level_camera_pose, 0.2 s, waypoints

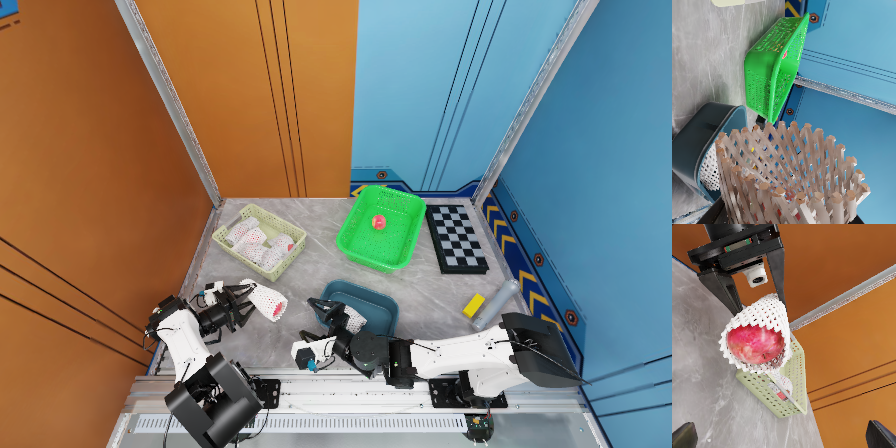R -69 655 258, -80 12 59, 24 -83 50, 93. L -223 690 336, 71 23 66, 1 -95 32, 55. Camera 879, 0 76 65, 100 0 0
R483664315420512559524417550093 L444672334571523566501405532055

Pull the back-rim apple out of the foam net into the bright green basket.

R481667313419512558521415548094 L445670333571518568495405530016
